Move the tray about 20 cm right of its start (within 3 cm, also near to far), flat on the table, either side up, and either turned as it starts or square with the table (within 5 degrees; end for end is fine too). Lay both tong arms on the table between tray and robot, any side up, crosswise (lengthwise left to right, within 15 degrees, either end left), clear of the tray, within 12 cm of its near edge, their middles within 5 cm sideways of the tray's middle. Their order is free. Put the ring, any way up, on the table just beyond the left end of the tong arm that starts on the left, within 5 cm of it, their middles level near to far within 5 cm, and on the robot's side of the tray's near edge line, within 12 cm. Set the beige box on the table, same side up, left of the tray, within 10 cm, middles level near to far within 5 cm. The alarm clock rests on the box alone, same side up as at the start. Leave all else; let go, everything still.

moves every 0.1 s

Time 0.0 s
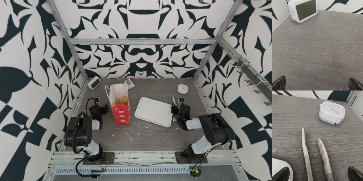C551 R595709380518544588598484488092 L429707377481542589598499521093

R501499498495500501500
R503498496489499501500
R504494496484499502491
R506491496482499503491
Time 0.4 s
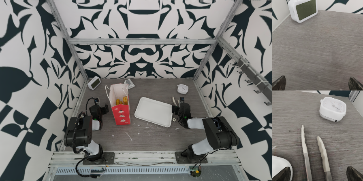C551 R596708380517552584598483490086 L429707377481542589598499521093

R506497491476499504489
R506506484471498504493
R506507480467498505490
R506506477466497505493
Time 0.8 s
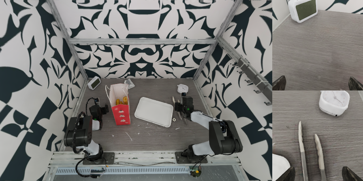C551 R598705380515570570599485494072 L429707377481542589598499521093

R506504475463496505488
R505506472461496506492
R505510469457495507487
R505510464455495507491
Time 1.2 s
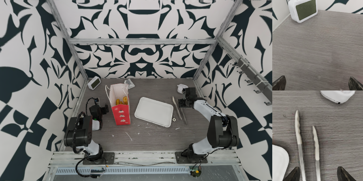C551 R601702380510588546599489501057 L429707377481542589598499521093

R505510462455494508487
R504509460455494509492
R502516461462495508493
R500521463470496507500
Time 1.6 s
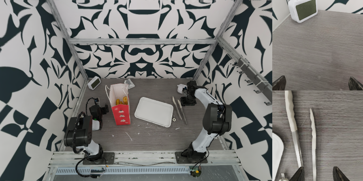C551 R604705376503599513600496507045 L429707377481542589598499521093

R497516466479497505500
R497508476486498504500
R498501484492499503500
R499500488494500502500
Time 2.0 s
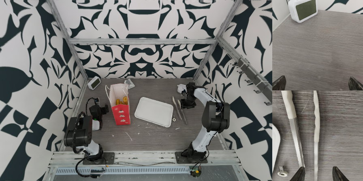C551 R603708372501600504600498510044 L429707377481542589598499521093

R500500489494500502500
R500500489494500502500
R500500489495500502500
R500500490495500501500
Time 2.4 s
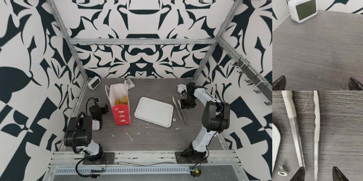C551 R603708372501600504600499510044 L429707377481542589598499521093

R500500490495500501500
R499500490495500501500
R500500490495500501500
R500500490495500501500
R500500490495500501500
R500500490495500501500
R499500490495500501500
R500500491495500501500
R500500494497501501500
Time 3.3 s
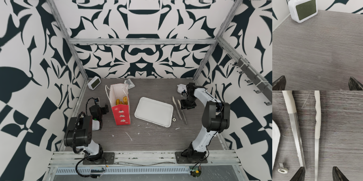C551 R603708370501600501599499510044 L429707377481542589598499521093

R500500496
R500500496
R500501496
R500500496
R500500496
R500500496
R500500496
R500500496
R500501497
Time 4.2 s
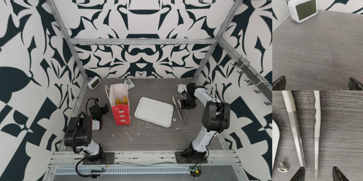C551 R603708370500600500600500510044 L429707377481542589598499521093

R500500498
R499500499
hold
hold
hold
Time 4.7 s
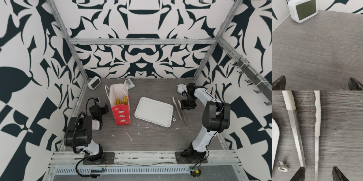C551 R603708369500600500600500509044 L429707377481542589598499521093

R499509498499501500483
R498517495499503500483
R498525495499503500491
R498530495
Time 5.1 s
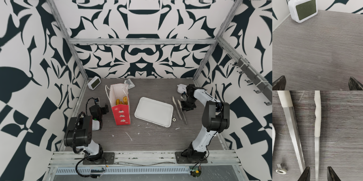C551 R603712368500600498600500508028 L429707377481542589598499521093

R499529500
R499528502
R499520503
R499512502
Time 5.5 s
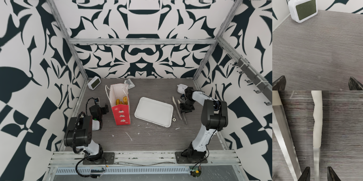C551 R603718368500600498600500507028 L429707377481542589598499521093

R499506502502500500472
R498505500501500500472
R498505498500500500490
R498506497500500500494
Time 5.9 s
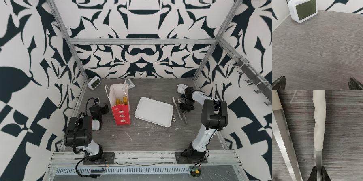C551 R603719369500600499600500507007 L429707377481542589598499521093

R498506497500500500493
R498506497500500500493
R498491497
R498477496
R498464498
R499454499
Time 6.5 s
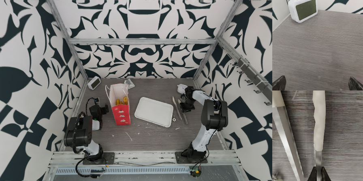C551 R603715368500600497600500507007 L429707377481542589598499521093

R499460501
R499473497
R498486495
R499491496
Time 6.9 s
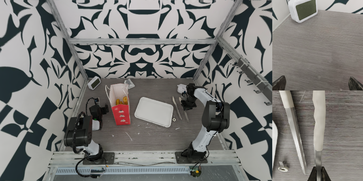C551 R603709368500600498600500507007 L429707377481542589598499521093

R499491499
R499491500
R499491501
R499491501
R499491501
R499491501
R499491501
R499491501
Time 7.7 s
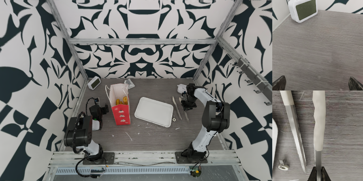C551 R603708368500600497600500507007 L429707377481542589598499521093

R499492502
R500495502
R500497502
R500498502
R499498502
R499498502
R500498502
R500498502
R500498502
R499498502
R500498502
R500498502
R500498502
R499498496501493500494
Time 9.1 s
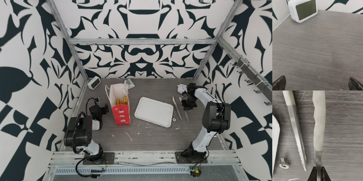C551 R603707368500600498600500507007 L429707377481542589598499521093

R498498490501486500494
R496499478501474500494
R495503468500464500494
R495505464499457500494
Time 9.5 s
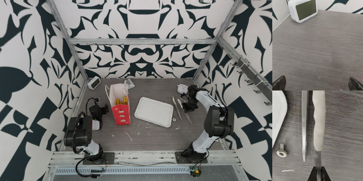C551 R602705360500600499596500529007 L429707377481542589598499521093

R495505465499453500494
R494506467500451500494
R494507466500450500494
R494507465499450500494
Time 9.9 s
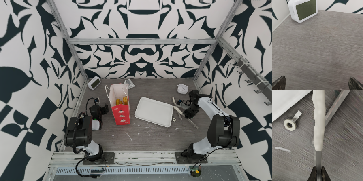C551 R601705349500600500574500567007 L429707377481542589598499521093

R494506465499449500494
R493507463499449500494
R493508461498449500494
R493512454497450500494
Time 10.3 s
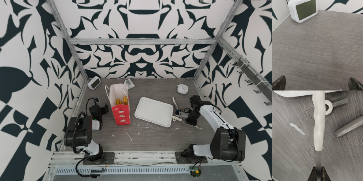C551 R600705338500600503536497593007 L429707377481542589598499521093

R494515449496451500494
R495527444495463500494
R496537443495474500494
R498541457495485500494
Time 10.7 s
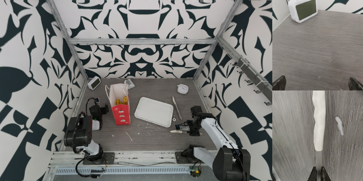C551 R599712321500600502504498600007 L429707377481542589598499521093

R499538475496491500494
R500524492498495500494
R500514499499497500494
R500508499
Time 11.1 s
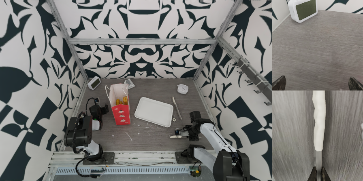C551 R598718318500600502499498600007 L429707377481542589598499521093

R500508496497498500494
R500508495496498500494
R500508494496498500494
R500507493496498500494
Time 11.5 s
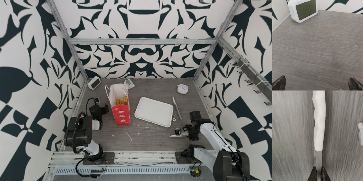C551 R599718319500600503499497600007 L429707377481542589598499521093

R500507493496499500494
R500507492495499500494
R500507492496499500494
R500507492496499500494
R500507492495499500494
R500507492495499500494
R500507492495499500494
R500507492496499500494
R500507492496499500494
R500507493496499500494
R500506493496499500494
R500506494496499500494
R500506494497499500494
R500506494497499500494
R500505494497499500494
R500506494496499500494
R500506494496499500494
R500506494497499500494
R500507494497499500494
R500510494497499500494
R500510494496499500519
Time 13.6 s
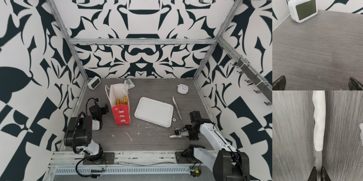C551 R598719318500600503499497600008 L429707377481542589598499521093

R500509494497499500519
R500508494497499500515
R500506495
R500506495
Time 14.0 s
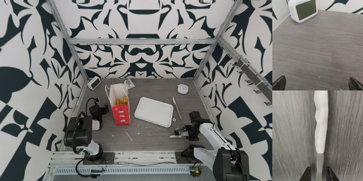C551 R598720318500600502499498600024 L429707377481542589598499521093

R500506495
R500492498497499500500
R500479501497499500500
R499465514497503500500
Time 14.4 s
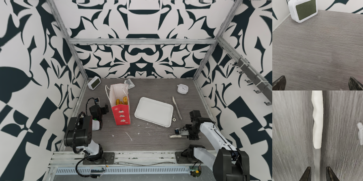C551 R599716320500600503499497600024 L429707377481542589598499521093

R499459526497507500500
R497471532495519501500
R495486534494531501500
R494496534494539501505
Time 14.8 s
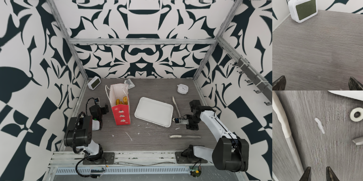C551 R598706332500600501516499599025 L429707377481542589598499521093

R494497537497544501505
R495495542499546500505
R495497544499548500500
R494497545499548500500
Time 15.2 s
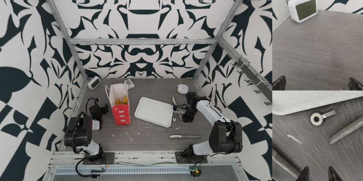C551 R596704346500600500555500583031 L429707377481542589598499521093

R494498545499548500500
R494498544499548500500
R494498543499548500500
R495501539498546500506
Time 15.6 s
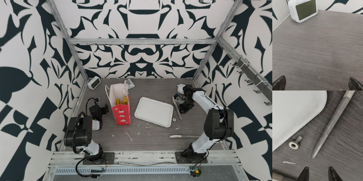C551 R594702362500600501586500551032 L429707377481542589598499521093

R495503536498544500506
R496514524497534500500
R497523515497525500500
R498521505497515500500
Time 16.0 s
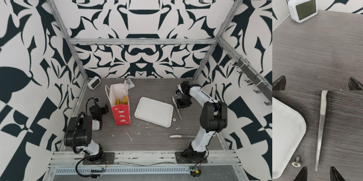C551 R593705370500600500598500521037 L429707377481542589598499521093

R498515504499509500500
R498509502500505500500
R498509501
R498509499
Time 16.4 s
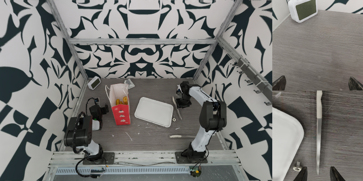C551 R593706372500600501599500516037 L429707377481542589598499521093

R498509499
R498508499
R498508499
R498508499
R498508499
R498508499
R498508499
R499507499
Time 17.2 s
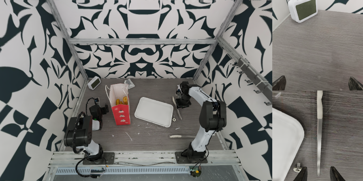C551 R593707372500600501599500515037 L429707377481542589598499521093

R500506499
R500504499
R500502499
R500502499
hold
hold
R500502499
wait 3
